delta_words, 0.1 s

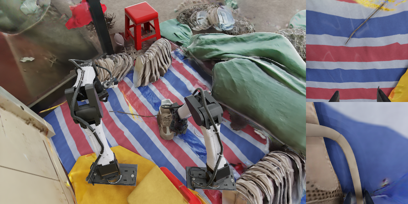R 150 997 397, 1 100 0, 92 -1 -38, 12. L -289 785 523, 7 100 4, 59 -1 -81, 43. Camera 1011, 0 85 53, 100 0 0

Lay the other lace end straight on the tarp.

R right 1 down 3 near 1 tipaway 0 close 12 L right 0 open 1
